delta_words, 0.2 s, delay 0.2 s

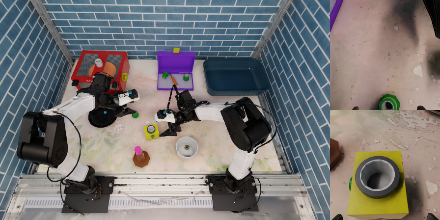R -15 780 368, -81 56 -18, -21 1 98, 75. L -150 729 453, 65 72 25, 21 14 -97, 52. Camera 833, 1 86 51, 100 -1 0

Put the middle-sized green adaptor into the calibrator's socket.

R right 11 up 8 near 1 tipaway 1 ccw 1 open 1 L left 24 down 28 near 9 tipnear 10 tipleft 7 open 1
